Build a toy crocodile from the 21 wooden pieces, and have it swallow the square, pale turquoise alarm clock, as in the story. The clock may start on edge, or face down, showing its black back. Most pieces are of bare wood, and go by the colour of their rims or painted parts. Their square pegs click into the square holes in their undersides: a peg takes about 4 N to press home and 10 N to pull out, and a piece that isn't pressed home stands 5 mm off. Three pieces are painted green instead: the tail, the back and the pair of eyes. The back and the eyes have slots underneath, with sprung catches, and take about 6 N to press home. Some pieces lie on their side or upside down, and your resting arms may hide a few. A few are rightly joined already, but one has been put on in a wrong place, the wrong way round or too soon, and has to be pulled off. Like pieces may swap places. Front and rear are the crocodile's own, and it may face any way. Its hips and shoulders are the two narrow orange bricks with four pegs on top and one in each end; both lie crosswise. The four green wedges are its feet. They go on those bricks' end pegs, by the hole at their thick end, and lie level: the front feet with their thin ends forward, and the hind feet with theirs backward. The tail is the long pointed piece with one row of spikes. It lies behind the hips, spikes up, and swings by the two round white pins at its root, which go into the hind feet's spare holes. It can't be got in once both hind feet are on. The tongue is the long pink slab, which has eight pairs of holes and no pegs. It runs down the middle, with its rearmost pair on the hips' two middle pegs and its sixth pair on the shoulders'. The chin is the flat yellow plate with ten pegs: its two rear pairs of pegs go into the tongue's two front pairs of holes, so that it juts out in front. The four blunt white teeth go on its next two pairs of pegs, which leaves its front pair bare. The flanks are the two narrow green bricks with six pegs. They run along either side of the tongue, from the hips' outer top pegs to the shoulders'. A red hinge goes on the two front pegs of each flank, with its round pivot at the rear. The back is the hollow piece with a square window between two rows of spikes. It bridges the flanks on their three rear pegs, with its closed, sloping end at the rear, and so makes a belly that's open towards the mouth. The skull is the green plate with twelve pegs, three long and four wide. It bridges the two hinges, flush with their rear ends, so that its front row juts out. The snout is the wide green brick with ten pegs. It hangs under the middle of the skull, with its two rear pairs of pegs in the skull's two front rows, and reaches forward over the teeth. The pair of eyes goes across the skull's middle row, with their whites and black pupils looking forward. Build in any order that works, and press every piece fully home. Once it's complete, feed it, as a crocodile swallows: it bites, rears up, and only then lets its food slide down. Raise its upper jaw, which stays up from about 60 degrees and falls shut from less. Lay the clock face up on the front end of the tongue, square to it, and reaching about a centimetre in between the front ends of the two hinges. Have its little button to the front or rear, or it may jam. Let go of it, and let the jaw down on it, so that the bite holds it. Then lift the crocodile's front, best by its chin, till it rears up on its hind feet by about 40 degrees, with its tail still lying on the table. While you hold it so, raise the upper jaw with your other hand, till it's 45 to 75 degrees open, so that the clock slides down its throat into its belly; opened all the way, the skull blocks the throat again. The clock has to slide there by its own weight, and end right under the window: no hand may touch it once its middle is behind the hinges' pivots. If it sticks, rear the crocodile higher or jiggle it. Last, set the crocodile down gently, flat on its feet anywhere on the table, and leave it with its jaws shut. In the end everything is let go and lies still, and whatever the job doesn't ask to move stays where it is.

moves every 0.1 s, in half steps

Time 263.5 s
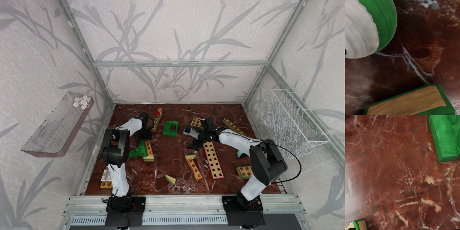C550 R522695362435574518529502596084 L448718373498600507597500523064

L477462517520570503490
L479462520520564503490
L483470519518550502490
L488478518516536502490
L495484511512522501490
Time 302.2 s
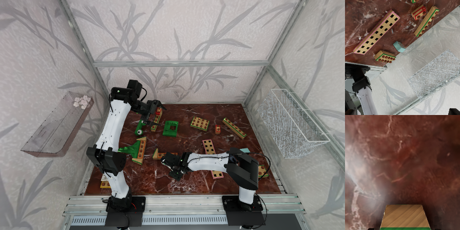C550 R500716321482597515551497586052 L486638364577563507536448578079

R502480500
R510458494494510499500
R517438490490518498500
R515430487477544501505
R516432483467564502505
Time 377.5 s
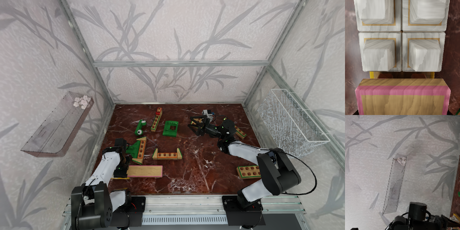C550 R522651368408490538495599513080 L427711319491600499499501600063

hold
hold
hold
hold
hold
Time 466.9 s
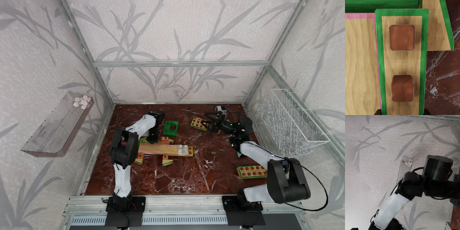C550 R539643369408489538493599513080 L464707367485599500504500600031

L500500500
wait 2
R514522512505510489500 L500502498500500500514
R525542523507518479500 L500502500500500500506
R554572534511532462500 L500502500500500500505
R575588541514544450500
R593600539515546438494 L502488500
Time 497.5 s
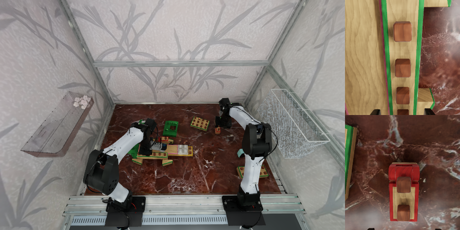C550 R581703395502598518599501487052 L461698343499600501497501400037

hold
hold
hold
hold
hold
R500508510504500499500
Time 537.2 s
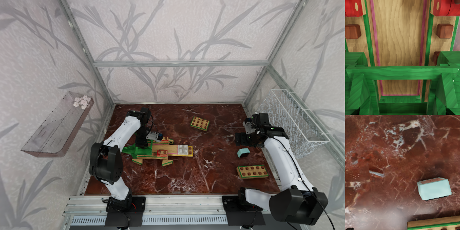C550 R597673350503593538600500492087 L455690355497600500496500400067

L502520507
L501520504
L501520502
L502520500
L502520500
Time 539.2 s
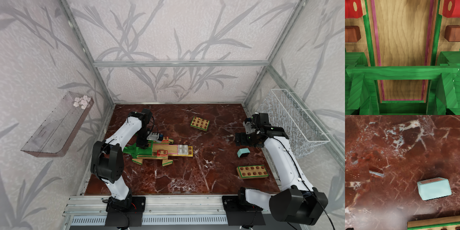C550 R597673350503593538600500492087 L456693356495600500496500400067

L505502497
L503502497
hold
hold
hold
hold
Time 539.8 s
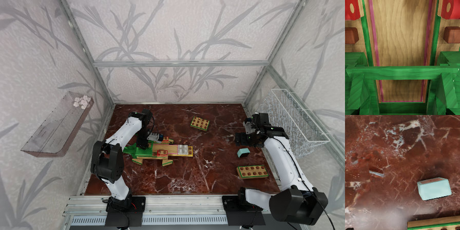C550 R597673350503593538600500492087 L456694355496600500496500400067

hold
hold
hold
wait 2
L500502502
L499504504503502497490
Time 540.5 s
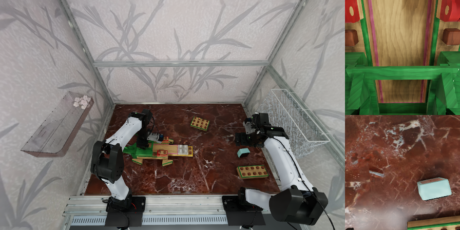C550 R597673350503593538600500492087 L456694355497600500496499400067

L500508502500500498490
L498508500
hold
hold
L499504498498500500490
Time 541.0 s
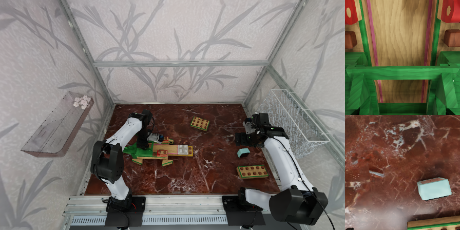C550 R597673350503593538600500492087 L456695355497600500495500400067

L499508496
L499508494496500499490
L500510492
L501506494
L502502499499500498490
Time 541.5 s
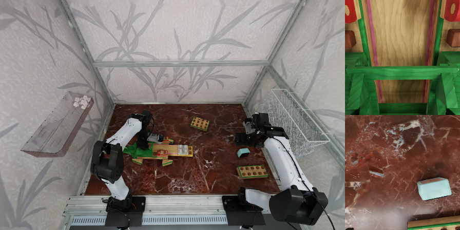C550 R597673350503593538600500492087 L456696355497600500496500400067

L502496499
L502494500
L504494501
L504494501
L502494500
L502494500
L502494500
L502494500
L502494500
L502496500
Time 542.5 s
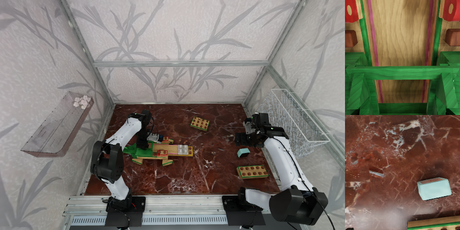C550 R597673350503593538600500492087 L456695355498600500496500400067

hold
hold
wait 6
L500498500
L500494500
L500484500
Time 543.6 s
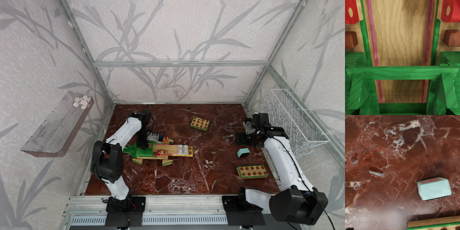C550 R597673350503593538600500492087 L456695355498600499496499400067

L499474498
L499468498
L498466493
L498474493
L498480493
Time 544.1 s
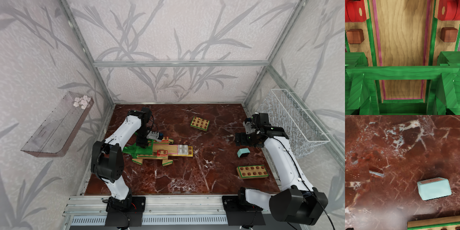C550 R597673350503593538600500492087 L456691356498600499496499400067

L498484493
L499486496
L499488498
L498490500
L498496501
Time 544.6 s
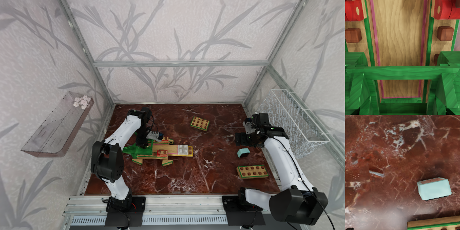C550 R597673350503593538600500492087 L456691355498600498496498400067

L498500501503500503490
L497506503
L497512503505500505490
L495514503504498507490
L494516501502498507490
L494512501502498507490
L496510501502498507490
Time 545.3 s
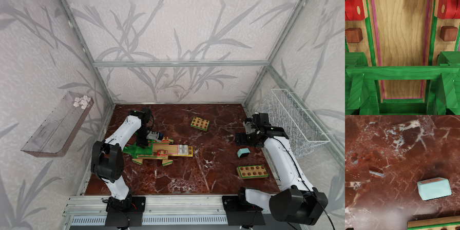C550 R597673350503593538600500492087 L456691356497600499495499400067

L494510501502498507490
L494510499501498506490
L494510499
L496508499
L498504500
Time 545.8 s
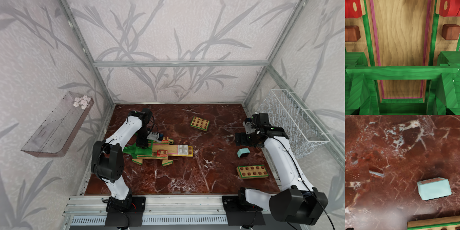C550 R597673350503593538600500492087 L455692355495600499496499400067

hold
hold
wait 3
L502502500501502496490
L506504501
L506504501501502494490
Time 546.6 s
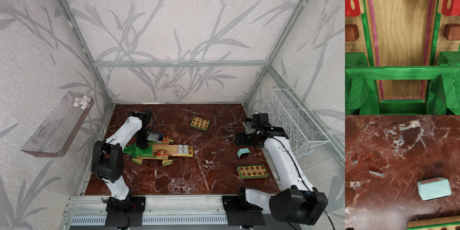C550 R597673350503593538600500492087 L455693355494600500496499400067

L506502501502502492490
L504500499502502492490
L504498499501500494490
L504494499
L504492501
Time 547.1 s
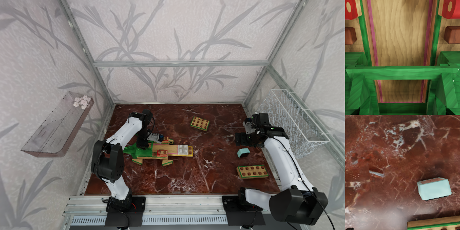C550 R597673350503593538600500492087 L456695355495600499496499400067

L504492501
L504492501
L504492501
L502492500
L502492500
L500494500
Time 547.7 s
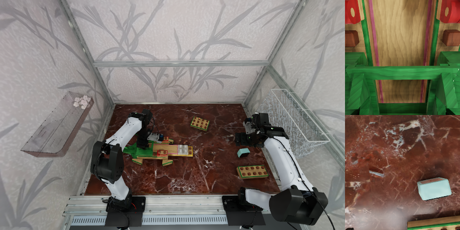C550 R597673350503593538600500492087 L456694355497600500496500400067

hold
hold
hold
L496500501
L496502501
L493502502
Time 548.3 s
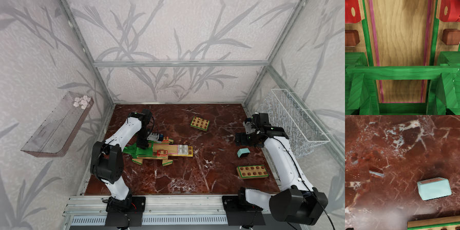C550 R597673350503593538600500492087 L456694355497600500496500400067

L493502502
L496502501
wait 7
L500506500
L502508500
L502510500
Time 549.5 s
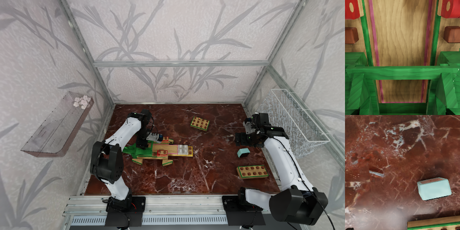C550 R597673350503593538600500492087 L455694355497600500496500400067

L500510498
L500508498
L500504498
L500504498496500501490
L501508496
L499508494
L499510494494500501490
L501508496496500501490
L500506500498500501490
L500504500
L501500502500500500490
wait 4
L500518498496500501490
L500532492491500502490
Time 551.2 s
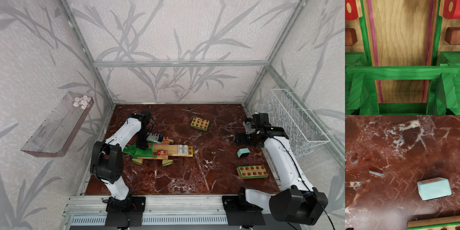C550 R597673350503593538600500492087 L456695355497600501496500400067

L499544485487500503490
L497552479483500504490
L495560468476500505490
L495570460470500505490
L495560460472500506490
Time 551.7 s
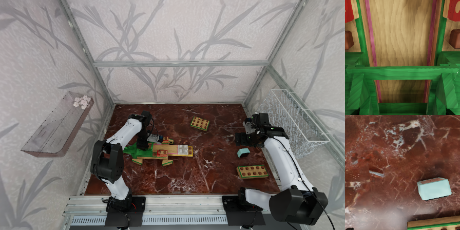C550 R597673350503593538600500492087 L456698355497600500496500400067

L495560462472500506490
L495560462472500506490
L495560462472500506490
L496542472481500504490
L497524485487500501490
L499510494494500501490
L501494502500500500490
L500494502
L500496502
L500496500
L500496500
L500496500
L500496500
L500496500
L500496500
L500496500
L500496500
L500496500
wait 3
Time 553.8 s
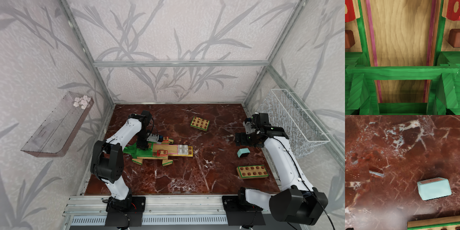C550 R597673350503593538600500492087 L456697355497600500496500400067

hold
R510506494500522502500 L500502500500500500522
R518514486497544503500 L499504498500500498522
R526530467494572507500 L499504498500500498520
R534544453494592509500 L499506498
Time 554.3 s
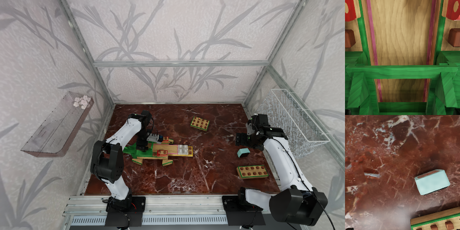C550 R599676347508594534596502472087 L455697355497600500496500400087

R538552443496604507500 L500506498
R541554440497610503500 L500506498
R543554442502612500500 L500506498
R543554442505612497500 L499504498
R543554442508610494500 L499494498
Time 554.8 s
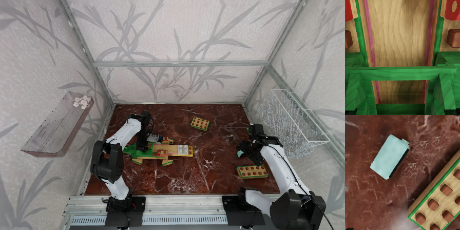C550 R606688335523595520561502421087 L455697355498600500496500400087

R543552442511608490500 L500482500
R542552446513598487500 L500462498
R539554450514592485500 L499444496498500501500
R535552459510570484500 L500440498
R530552468507550487500 L500448498500500500500
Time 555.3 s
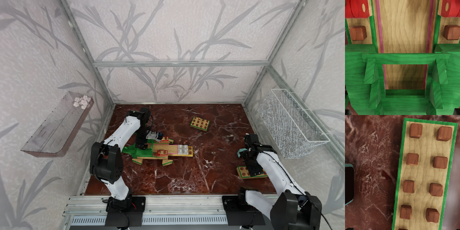C550 R611700324535593508514503401087 L456690356498600501496501400087

R523542475500528490500 L498470491
R516534477494512492500 L498484491
R514518485494506492500 L499488496
R513510487493504494500 L500488500
R512506486493504494500 L500488500
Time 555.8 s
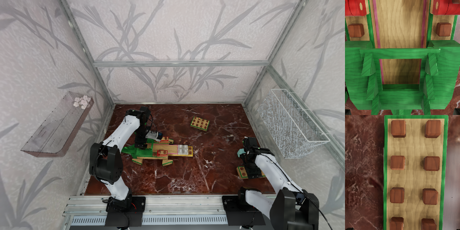C550 R612704322536593507507504400087 L455689355498600500496500400087

R512506484493504494500 L500490502
R510506484493502494500 L500492502
R510506484493502494500 L500496500
R508504485493502494500
R506502491495502497500
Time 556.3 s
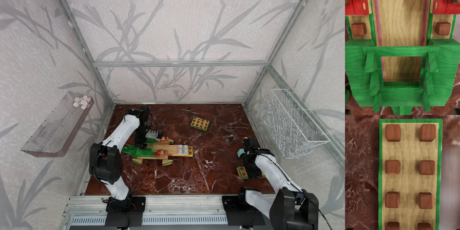C550 R613705321538592505507503400087 L455687355498600500496500400087

R504500493
R501500496
hold
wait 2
R502508509504500499500
R505518520509498498500
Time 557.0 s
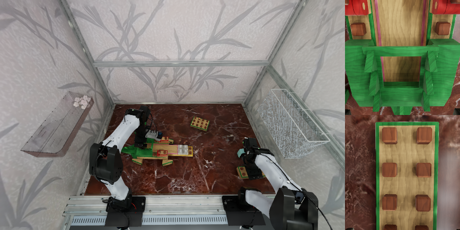C550 R613705320539592504506501400087 L455687355498600500496500400087

R510534519509498498500
R512544519509498498500
R513542515506498499500
R511540515504496499500
R506530510502496499500
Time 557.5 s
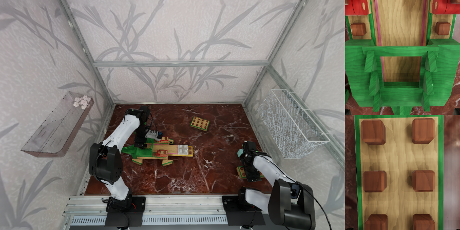C550 R615714319539592502504501400087 L455687355498600500496500400087

R503524503500496500500
R501512504
R502506507
R502502509
R501502506
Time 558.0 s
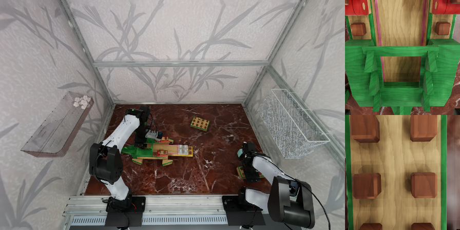C550 R615716319539592502504500400087 L455687355498600500496500400087

R501504506
R501502506
R501502504
hold
hold
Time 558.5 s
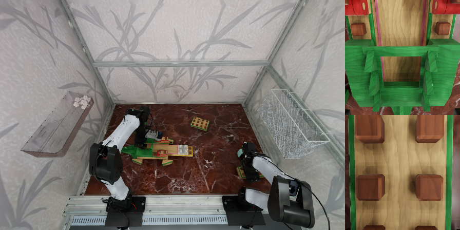C550 R615716320539592503505501400087 L455687355498600500496500400087

R500500502500500500460
R498500501500500500460
R498500501500500500460
R498500500500500502460
R499500498500500502460
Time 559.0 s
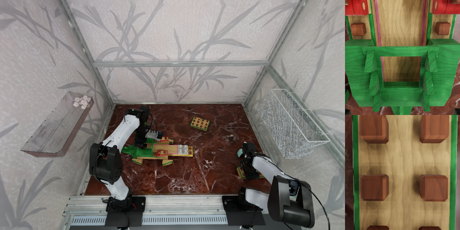C550 R615716320539592503505501400063 L455687355498600500496500400087

R499500498500500502460
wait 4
R500490502
R498480501
R493452486494502501490
R490426473487504501490
R485388470488506499490
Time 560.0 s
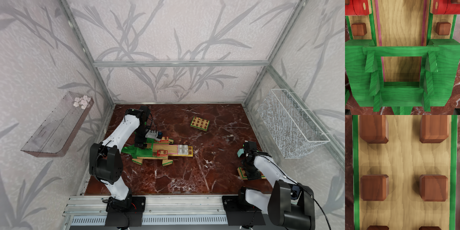C550 R615710318538593500505498400063 L455687355498600500496500400087

R477366466486510499490
R463368485492500498490
R452378501499492496490
R425416521503470497490
R405442537507456498490
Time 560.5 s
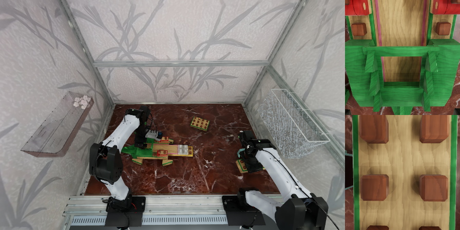C550 R603689322537593507519499402063 L455687355498600500496500400087

R384468544507440498490
R373482549507432498490
R366486550507428498490
R361486557508426500490
R355484562514426503490
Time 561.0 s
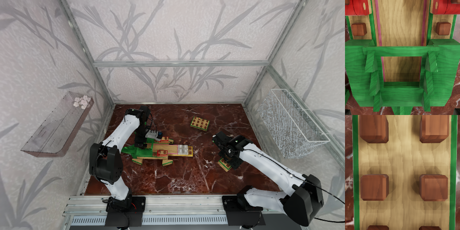C550 R577687331530593523565498424063 L455687355498600500496500400087

R348486566515426506490
R359510565518442511490
R369532563519456513490
R399572550517476514490
R423604537516488512490
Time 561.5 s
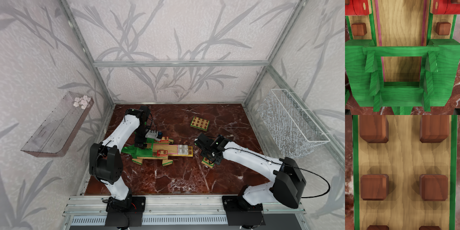C550 R554696339518592535586503449063 L455687355498600500496500400087

R456612518507496506490
R473600510504498501490
R482562508504500501490
R489536502502500500490
R491514504
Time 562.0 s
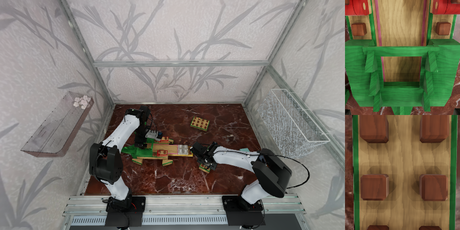C550 R553713338521592532587498451063 L455687355498600500496500400087

R493504504
R493502504
R493502502
R493502502
R493502502
R496502501
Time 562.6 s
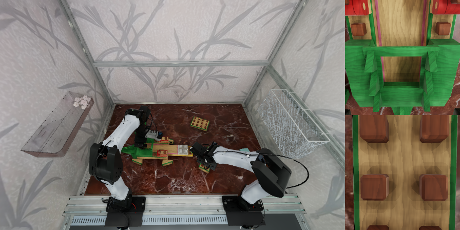C550 R553713338520592532587498451063 L455687355498600500496500400087

R496502501
hold
hold
hold
hold
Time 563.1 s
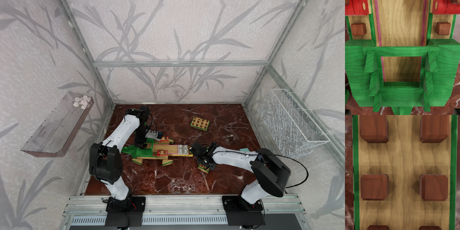C550 R552713338520592533587499450063 L455687355498600500496500400087

hold
R501504504
R499506506504500501490
R499514504
R501516502502500499490
R501512502
R503506503501500496490
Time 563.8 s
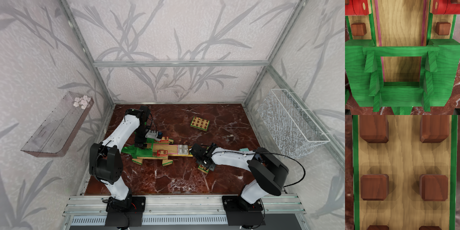C550 R552716338520592533587499450063 L455687355498600500496500400087

R504500501
R504498501
R504498501
R504498501
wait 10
R497498503
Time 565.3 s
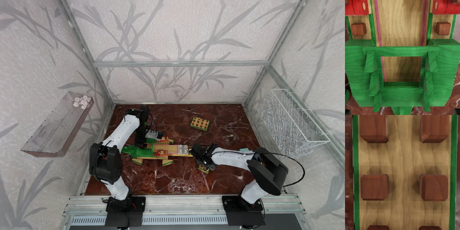C550 R553716338521592533587498450063 L455687355498600500496500400087

R500498500500500500522
R501500496500500498522
R501490494500500498520
R498480491
R502456484496500499500
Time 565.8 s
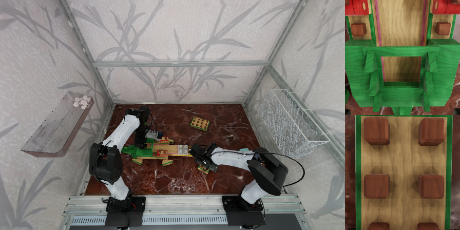C550 R553714338523591534587496451084 L455687355498600500496500400087

R505432479493500496500
R503412497493494496490
R503406515491490496490
R498426559494486499488
R498444594496484501493
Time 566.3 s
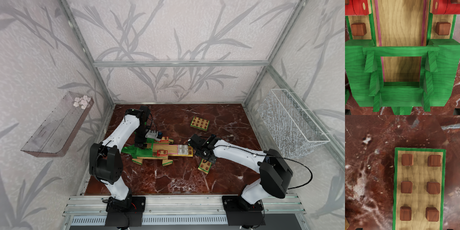C550 R550699343522591535588498453072 L455687355498600500496500400087

R498476619496482501500
R494500628494480501500
R494512628491480502500
R487512631490480506500
R484508632492480508500
